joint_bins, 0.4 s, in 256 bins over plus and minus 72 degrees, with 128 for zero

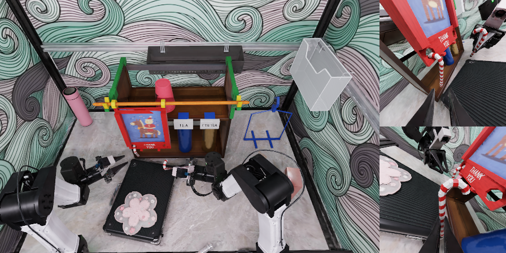R joints 32 112 37 60 -41 -44, 313 15 115, 29 94 -18, 81 -14 56, 8. L joints 10 100 23 62 65 38, 340 214 134, 57 -81 -11, -77 -49 -41, 26. Camera -127 -54 880, 65 0 -76, -1 -100 -1

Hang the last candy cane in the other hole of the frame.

128 139 136 136 124 136 0 128 128 128 128 128 128 68
